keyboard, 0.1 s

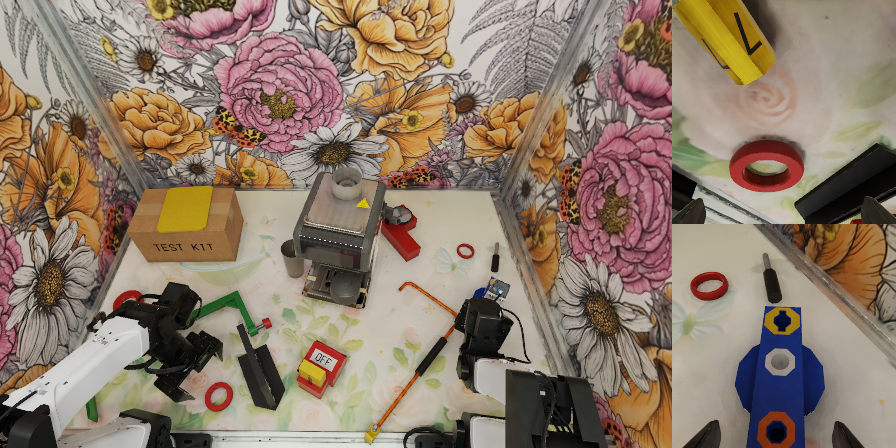R 349 816 410, 45 50 74, 85 0 -52, 62. L -285 821 261, 23 97 -8, 52 -5 86, 87. Camera 883, 0 77 64, 100 1 0

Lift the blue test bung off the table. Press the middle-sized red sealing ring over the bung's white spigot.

L> d1 s2
